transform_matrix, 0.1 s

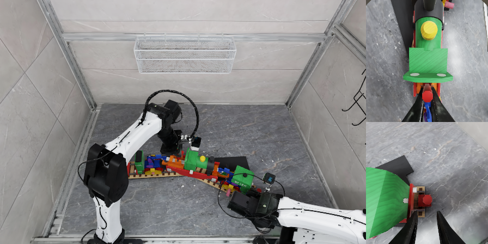R 174 -237 84, 63 -32 -71, -45 -89 1, 33. L 318 74 160, -8 -35 -93, -98 21 0, 12. Camera -120 65 888, 64 -1 -77, 0 -100 1
right matrix: 0.636 -0.451 0.626 0.174 -0.314 -0.892 -0.325 -0.237 0.705 0.010 -0.709 0.084; gripper: 0.033
left matrix: -0.193 -0.978 -0.075 0.318 -0.913 0.208 -0.351 0.074 0.359 0.001 -0.933 0.160; gripper: 0.012

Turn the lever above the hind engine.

right matrix: 0.636 -0.451 0.626 0.174 -0.313 -0.892 -0.325 -0.237 0.705 0.011 -0.709 0.084; gripper: 0.034
left matrix: -0.175 -0.985 -0.010 0.319 -0.977 0.175 -0.123 0.084 0.123 -0.012 -0.992 0.158; gripper: 0.000
